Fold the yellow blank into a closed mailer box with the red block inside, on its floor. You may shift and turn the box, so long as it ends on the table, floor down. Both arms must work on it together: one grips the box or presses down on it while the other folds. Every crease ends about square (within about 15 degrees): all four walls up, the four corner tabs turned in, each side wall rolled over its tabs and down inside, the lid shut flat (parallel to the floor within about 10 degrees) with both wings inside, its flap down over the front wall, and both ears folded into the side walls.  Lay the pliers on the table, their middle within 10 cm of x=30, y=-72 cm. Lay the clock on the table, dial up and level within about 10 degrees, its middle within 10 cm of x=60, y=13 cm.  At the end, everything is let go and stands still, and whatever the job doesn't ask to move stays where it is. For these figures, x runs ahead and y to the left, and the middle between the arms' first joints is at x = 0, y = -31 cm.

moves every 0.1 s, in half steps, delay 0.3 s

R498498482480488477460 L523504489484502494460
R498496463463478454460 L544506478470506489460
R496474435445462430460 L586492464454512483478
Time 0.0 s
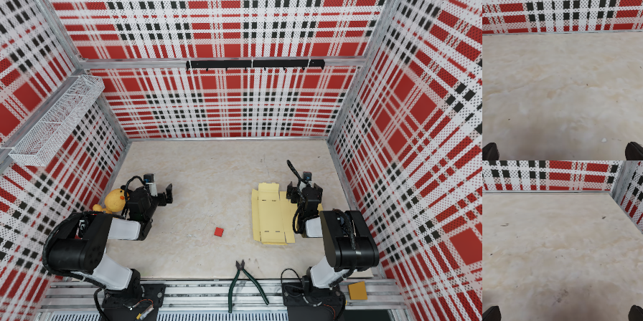C551 R558693382521531593597487482096 L406696375500533594600504499095

R495462418433450413480 L613478454446514479500
R497478395419438407490 L626498433432514483500
R497510374408432405500 L621532412419512489500
R497550353398424407500 L609554393414508501500
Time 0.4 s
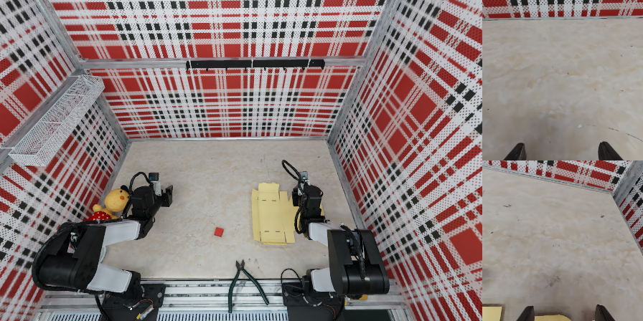C551 R556687376519539590592461498037 L419691372510545589599497490055

R498564340396418410500 L601552384415506508500
R497572334402410418500 L594550380424504516500
R499570333406404425500 L587548382430502521500
R498566349421410438500 L577550381438500528500
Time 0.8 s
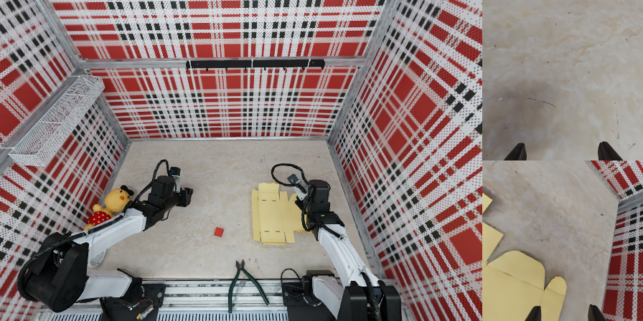C551 R556688358516563576559432544037 L443691361524570567597486479055

R498556367432418450500 L572548382445500532500
R499546402447438466500 L558544393455500532500
R498546424458456478500 L547540405465500530500
R500536449469474486500 L526532432476498527500
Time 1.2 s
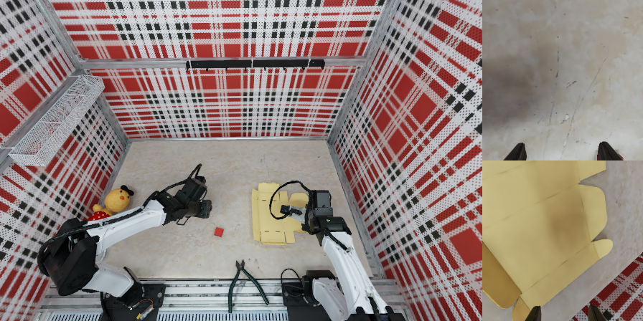C551 R558697334513583555510444582037 L462697345521589540596489474055

R499524465480486493500 L513524453483498522500
R500514476487492497500 L499514475491496516500
R500510479491496498500 L491504489495496512500
R499510480491496498500 L487498497498496509500
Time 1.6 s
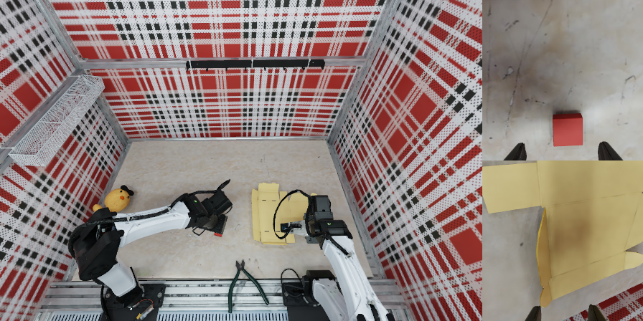C551 R559701326512588545492455589037 L472703332512596525595495470055

R499512480491498498500 L489496498499496507500
R499510483491498498500 L490496499500496506500
R502506489 L490498499500496506500
R502502494 L492498500
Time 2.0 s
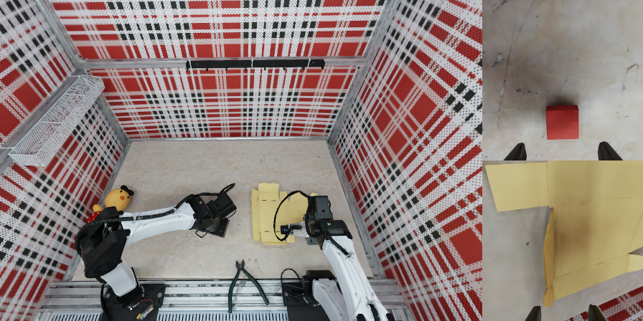C551 R559702325512589544491457590037 L472703331510597523596497471055

L494498500
hold
hold
hold
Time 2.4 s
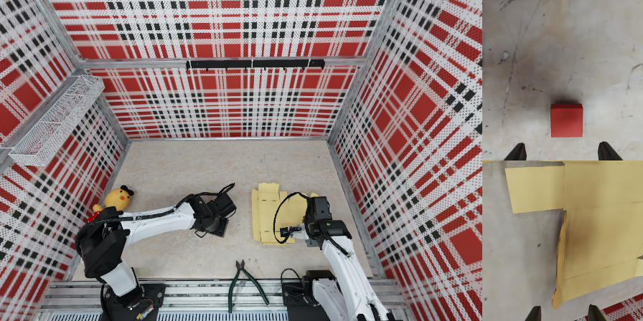C551 R559702323512590541490460591037 L471703331508597523596499472055

hold
hold
R498514517507504501500 L513524501503500497500
R498528533511510502500 L524546503502498494500
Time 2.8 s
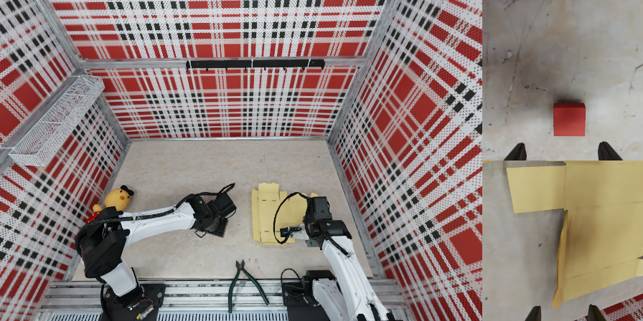C551 R559702323512590541490460591037 L470703331507597523596499473055

R501548541510510501500 L517564502501500499500
R504554547511508502500 L500572497497500503500
R505550537507506501500 L493548499
R506542527506504500500 L494524500
R504516525510504501500 L499508501
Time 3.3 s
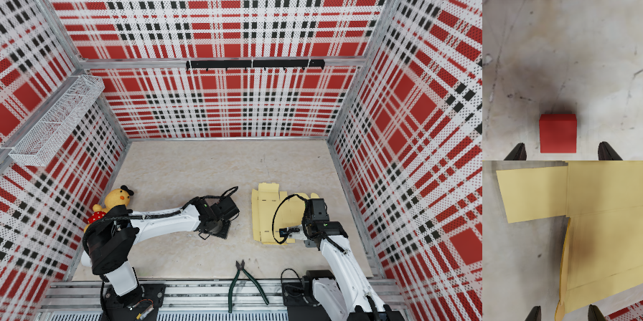C551 R559710325514591540492461592037 L473710331507597523596500473055

R504502522510504501500 L496506502
R504494520510502501500 L493508499
R502494515507502501500 L491508498
R502496510 L494506498
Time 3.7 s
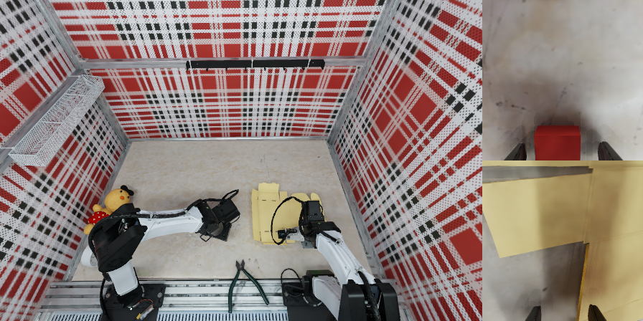C551 R559716326514591539492462592037 L473713331507597523596500473055

R500496508
R502498507
R500498506
hold
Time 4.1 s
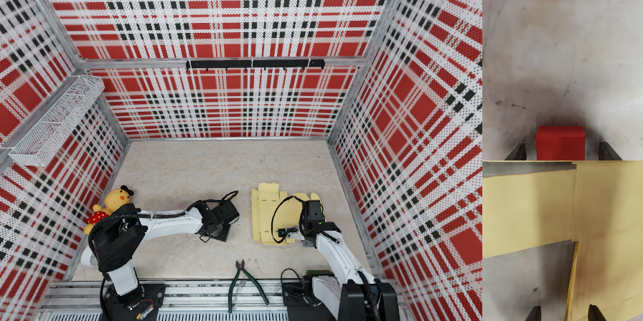C551 R559716327514591540493461592037 L472714330507597523596500473055

hold
hold
hold
R499500499500500500464 L499498499501500499460
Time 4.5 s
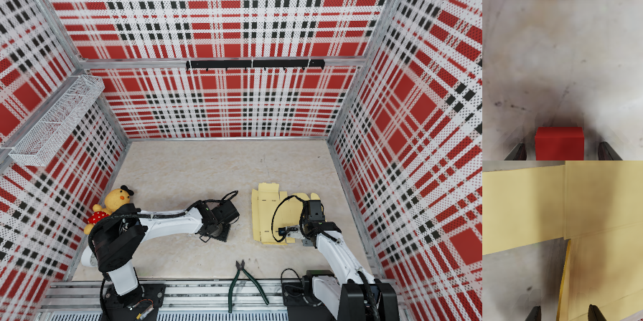C551 R560716328514590541493459591037 L472714331507597523596500473055

R499500499500500500464 L500498500501500499460
R500500500500500500485 L500498500501500499463
L500496500500500500471
L500496500500500500471
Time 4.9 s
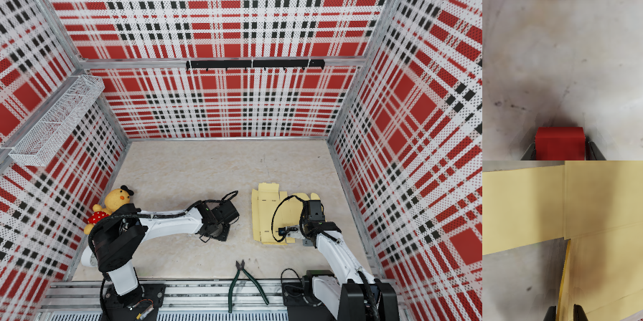C551 R560716328514590541493459591002 L472714330507597523596500473030

L500496500500500500471
hold
L500496500
hold
hold
L501496501
L501496501
L503498503
L503498503
L503498503
L503498503
L503498503
L503498503
L503498503
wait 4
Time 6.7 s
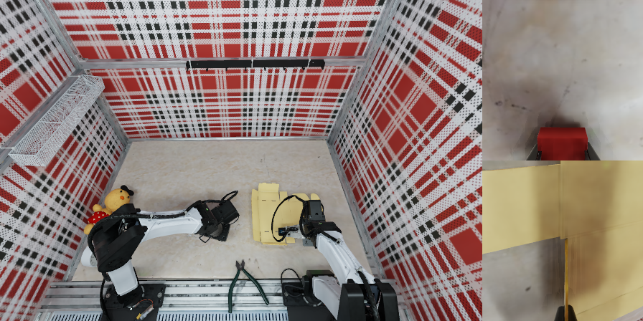C551 R560716328514590541493459591002 L472714331507597523596499473030

hold
R482492481494518500499 L493466493
R464486465490536499499 L485430490497500503490
R424480462489548501499 L481382494
R403476465487560502499 L480352498497502503490
R388478481490570505499 L445374526497498503490
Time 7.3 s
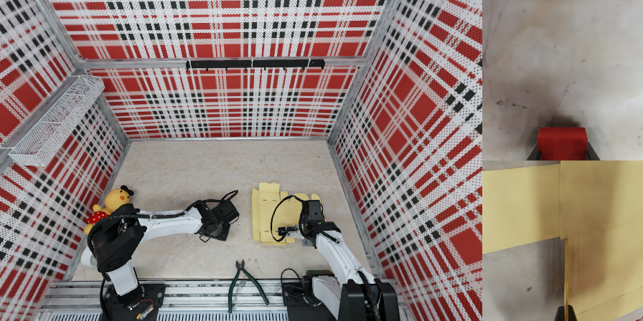C551 R557716326516591539496461592002 L472710330506597523596500472030

R385482491492580506499 L406408548496494504490
R382488500492584506499 L366458563492490509490
R380488506492584506499 L358482566489490509490
R377490509491582508499 L362498568490492505490
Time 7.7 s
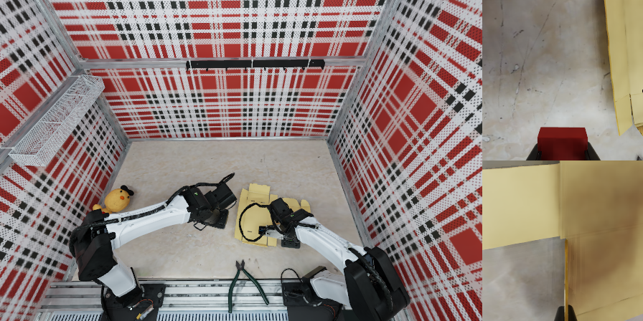C551 R536714323522594525513472595002 L469686337512595528597496475030

R377492506489578509499 L365506567492492503490
R376492504486576509499 L365512565494492500490
R377492503485574508499 L365518559497492500490
R375492502484576509499 L378524547499492499490
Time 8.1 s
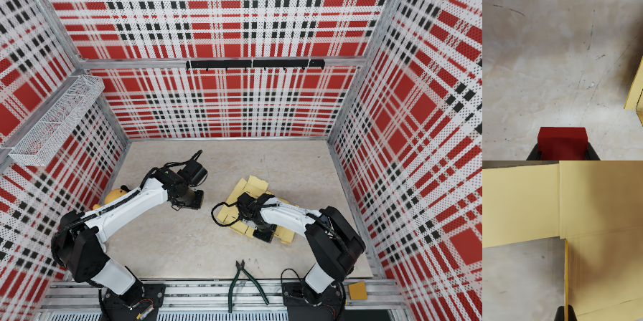C551 R514713328526596512546476586002 L444683350504597525599499488030

R375494499484576509499 L392530540500492497490
R372494493485578511499 L424532526497494497490
R370496489485578511499 L444532517497496497490
R374500482487576512499 L476530508
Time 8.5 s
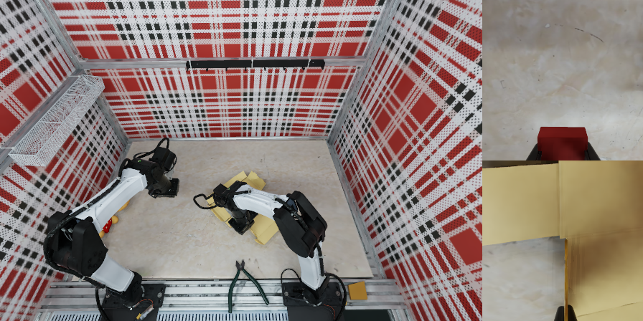C551 R492712334522598500573484567002 L420684359500597526600501499030

R378504477488572511499 L493530505494502498490
R412512473489554506499 L504530501494502498490
R436516473492538503499 L504530501493502496490
R472514478493524499499 L504530501493502496490
